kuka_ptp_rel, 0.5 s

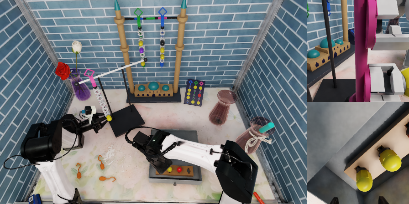R joints 58 100 73 -61 4 106, 180 -39 91, 8 -2 -100, -74 -67 -5, 43. L joints 12 118 44 74 73 -1, 416 226 143, 48 -88 0, -88 -48 2, 20. Camera -89 -39 847, 65 3 -76, 1 -100 -3

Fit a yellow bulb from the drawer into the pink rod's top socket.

R: PTP_REL {A1 0.45, A2 2.13, A3 -4.42, A4 4.42, A5 0.46, A6 0.07}
R: GRIP(41.9)
L: GRIP(8.3)
